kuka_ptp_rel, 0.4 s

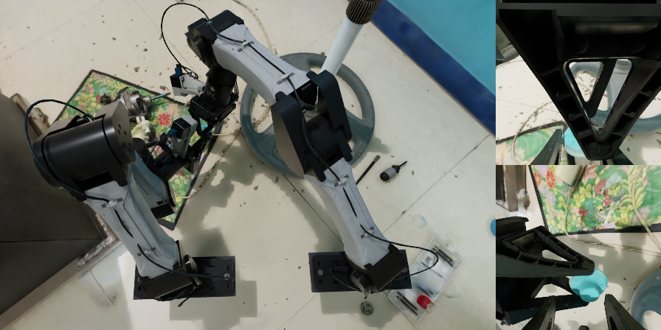R joints 34 149 130 -82 -29 -22, 333 138 205, -40 30 -86, 70 -51 -50, 47. L joints 20 129 17 84 57 24, 328 152 186, 74 -62 -26, -65 -76 1, 36. Camera 60 64 859, 26 -3 -96, -4 -100 2

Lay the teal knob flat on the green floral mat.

R: PTP_REL {A1 -3.25, A2 -13.35, A3 -20.62, A4 8.24, A5 1.63, A6 6.15}
R: GRIP(46.1)
L: PTP_REL {A1 -1.29, A2 -0.98, A3 -0.98, A4 -1.64, A5 -10.06, A6 -4.47}
L: GRIP(25.7)
